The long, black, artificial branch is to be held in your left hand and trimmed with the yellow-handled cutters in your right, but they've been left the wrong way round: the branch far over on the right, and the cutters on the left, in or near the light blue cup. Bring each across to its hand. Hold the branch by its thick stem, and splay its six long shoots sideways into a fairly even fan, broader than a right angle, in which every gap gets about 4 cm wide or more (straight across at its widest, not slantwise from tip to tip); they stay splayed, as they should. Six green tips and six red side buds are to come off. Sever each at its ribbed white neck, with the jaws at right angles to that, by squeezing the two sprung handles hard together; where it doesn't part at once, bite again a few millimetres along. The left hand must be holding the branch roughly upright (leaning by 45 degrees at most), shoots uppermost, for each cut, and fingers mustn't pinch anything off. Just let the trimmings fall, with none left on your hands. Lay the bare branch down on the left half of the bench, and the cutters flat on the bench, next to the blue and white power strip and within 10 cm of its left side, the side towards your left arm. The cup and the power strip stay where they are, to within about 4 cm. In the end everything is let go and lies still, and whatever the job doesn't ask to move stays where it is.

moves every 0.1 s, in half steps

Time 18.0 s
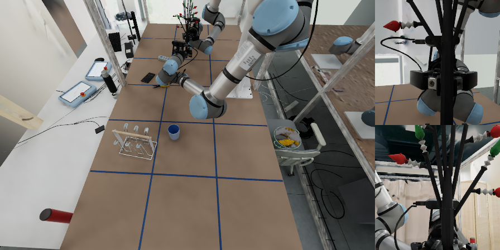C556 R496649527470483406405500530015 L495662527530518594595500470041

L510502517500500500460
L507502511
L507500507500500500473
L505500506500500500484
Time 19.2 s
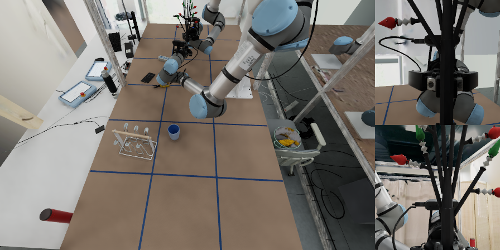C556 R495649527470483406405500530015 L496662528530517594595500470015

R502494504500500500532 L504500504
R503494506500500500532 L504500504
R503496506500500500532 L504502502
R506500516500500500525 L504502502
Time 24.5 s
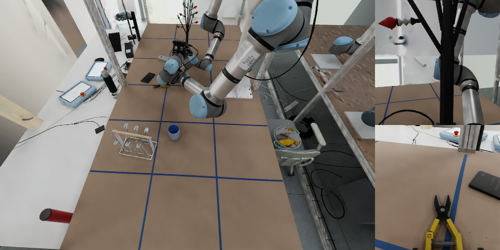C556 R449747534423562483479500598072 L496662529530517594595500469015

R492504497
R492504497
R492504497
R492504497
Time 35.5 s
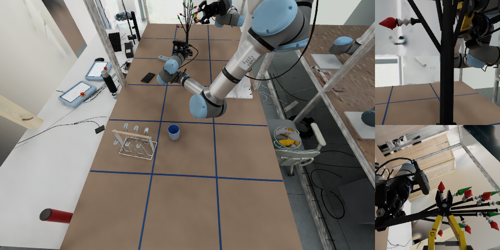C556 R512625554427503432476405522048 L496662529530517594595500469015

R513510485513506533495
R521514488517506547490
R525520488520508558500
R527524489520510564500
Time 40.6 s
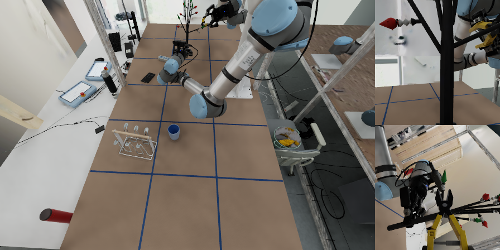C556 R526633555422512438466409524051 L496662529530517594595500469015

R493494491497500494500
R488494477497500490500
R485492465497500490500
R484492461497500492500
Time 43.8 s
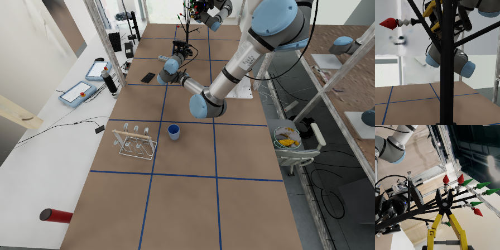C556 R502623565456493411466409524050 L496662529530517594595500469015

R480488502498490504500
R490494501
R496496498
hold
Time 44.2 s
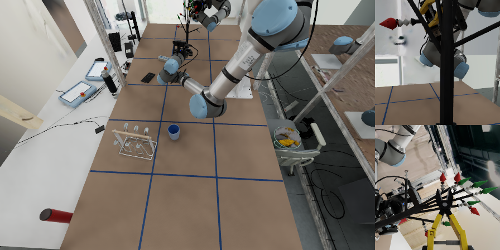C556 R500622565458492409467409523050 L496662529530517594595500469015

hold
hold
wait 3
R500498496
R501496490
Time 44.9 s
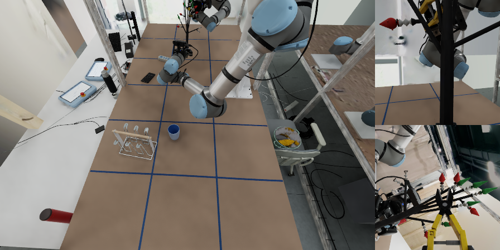C556 R500621565459492409467409523050 L496662529530517594595500469015

R504492476
R506488461
R510486457
R510486457
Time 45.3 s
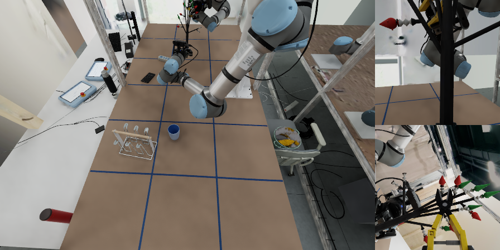C556 R500620561458492409467409523050 L496662529530517594595500469015

R513488467503502510493
R514490479504504518493
R523492486509506533493
R529492489515508547490
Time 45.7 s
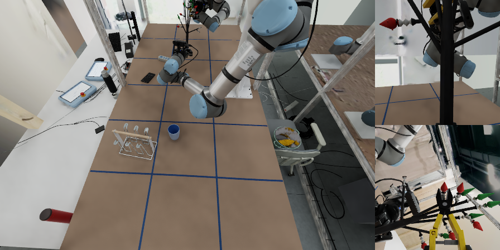C556 R502619558458491410474406522045 L496662529530517594595500469015

R535494489518508557500
R537494488520508564500
R539498488521510566500
R541500488521510568500
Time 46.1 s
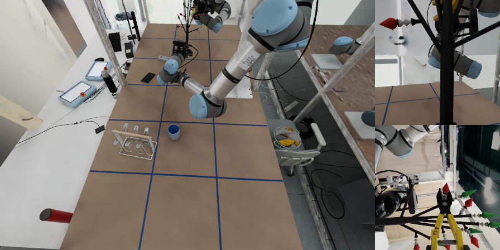C556 R506619557457487411499401515041 L496662529530517594595500469016

R535502491518510561500
R531502491515508553500
R520502496509504533460
R510500501506502516460
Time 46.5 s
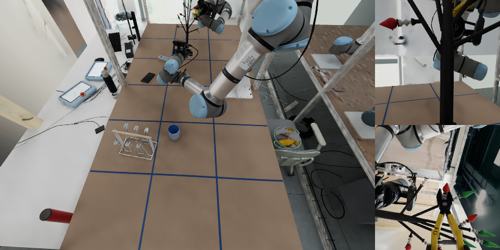C556 R509619556457483411521403508041 L496662529530517594595500469016

R504500502503500506460
hold
R502500502500500500469
R500500502500500500469
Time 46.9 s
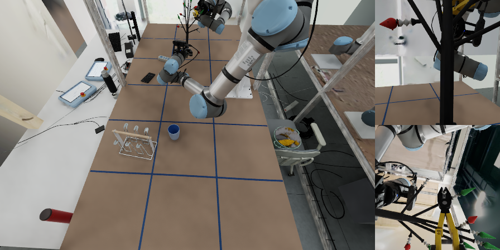C556 R510619556457483411523403507031 L496662529530517594595500469016

R500500502500500500469
R500500502500500500514
R500500504500500500514
R500498502500500500519
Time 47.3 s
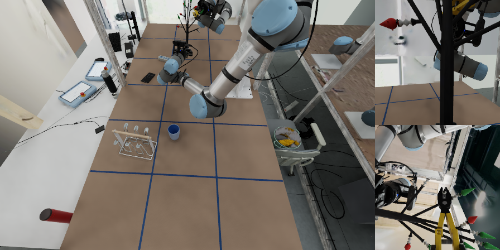C556 R510619556457484411523403507031 L496662529530517594595500469015

R500498500500500500519
R497498512500500500518
R494500525500500500505
R496504545497502488500
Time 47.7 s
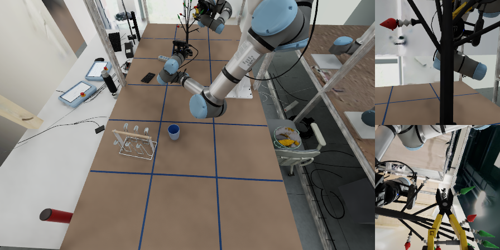C556 R509619558457484411523403507050 L496662529530517594595500469015

R498508559496504478500
R511512555492510455500
R523516550487516433500
R533516533486520417500
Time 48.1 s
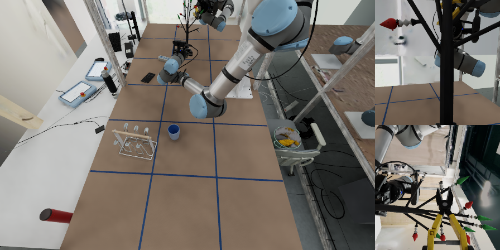C556 R510620564452488413507401510050 L496662529530517594595500469015

R542516518483522405500
R545512506482522401500
R548510499482524399500
R549504487482524397500
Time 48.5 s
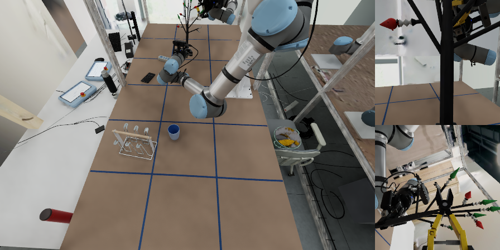C556 R515621566442504418468407518050 L496662529530517594595500469015

R548498479482524397500
R542494476485522409500
R536492474486518423500
R524494482491512447500
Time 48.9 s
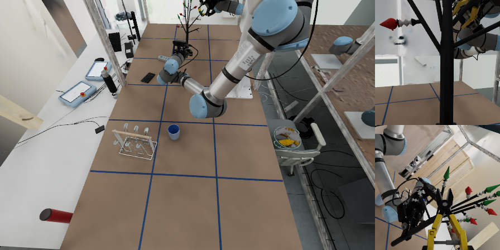C556 R520621563440520423440425527050 L496662529530517594595500469015

R517496486495508466500
R509498493496504482500
R506500495499502490500
R504500496
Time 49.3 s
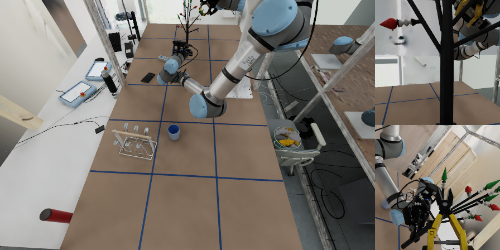C556 R521620562441527424431435531050 L496662529530517594595500469015

R502500498
R502502498
hold
hold
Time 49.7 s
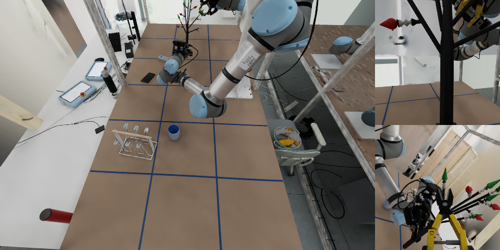C556 R522620562441527424430435531050 L496662529530517594595500469015

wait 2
R497496494498500498500
R493492491498500496500
R490490477497500494500
R485490465499500492500
R484490461
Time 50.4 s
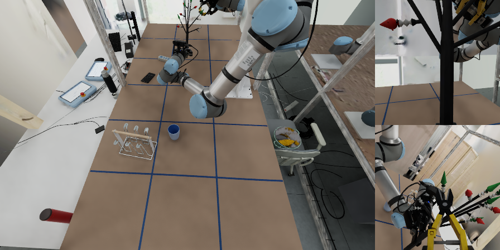C556 R521619559442528424429437531050 L496662529530517594595500469016

R486490459
R489494473500500498460
R493496487500500500460
R495500494500500500460
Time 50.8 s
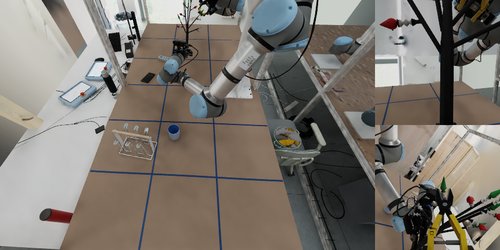C556 R520618555442528423428438531045 L496662529530517594595500469016

hold
R498500500500500500461
R498500502500500500470
R498500502500502500470
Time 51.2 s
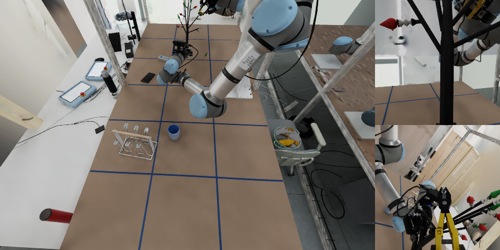C556 R520618555443528423428438531030 L496662529530517594595500469015

R498500502500502500470
R498500502500502500514
R500502502500500500514
R500502502500500500520
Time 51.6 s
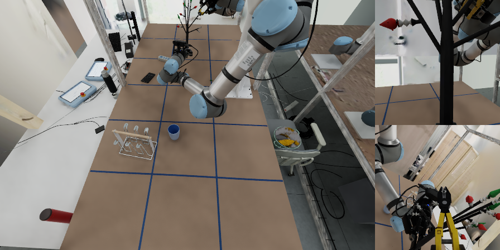C556 R520618556442528424428438532031 L496662529530517594595500469015

R500500500500500500520
R503502510500500500518
R506504520500500500505
R502508544499496506500
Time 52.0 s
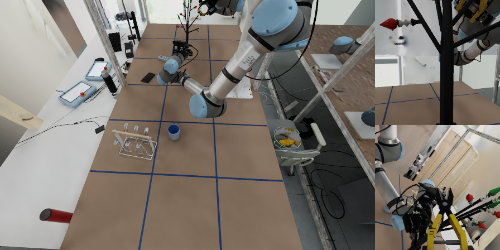C556 R520619557442528424428438532051 L496662529530517594595500469015

R498512564497494510500
R469508575495486529500
R441508578490478545500
R412498567488472559500
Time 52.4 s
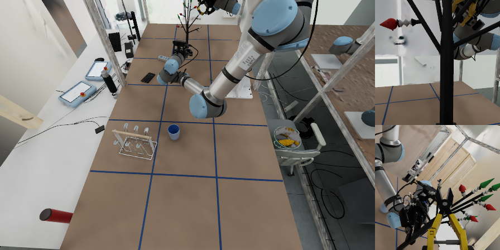C556 R517620564443521420433432530050 L496662529530517594595500469015

R391492553487468570500
R395488536488470565500
R403484519490474557500
R433488511494482541500
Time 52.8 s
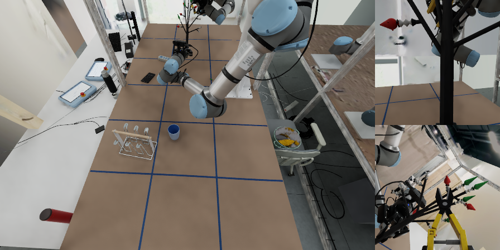C556 R505619569451502413449418527050 L496662529530517594595500469015

R456490504496490524500
R476494502497494514500
R486496501499498506500
R492498501
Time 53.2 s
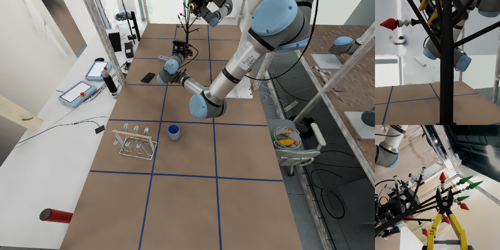C556 R501618569454497411454415526050 L496662529530517594595500469015

R496500500
hold
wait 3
R499496494
R499492488
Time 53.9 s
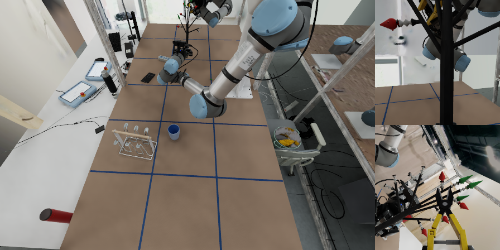C556 R500618569454497411455415527050 L496662529530517594595500469015

R501488472
R504484457
R505484453
R508484455
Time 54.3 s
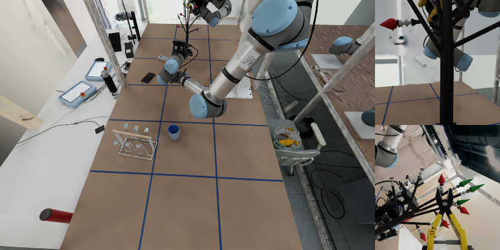C556 R500616565454497412455415527050 L496662529530517594595500469015

R509488467501500508493
R512490479503502514493
R519492486509504529493
R525492490512506541490
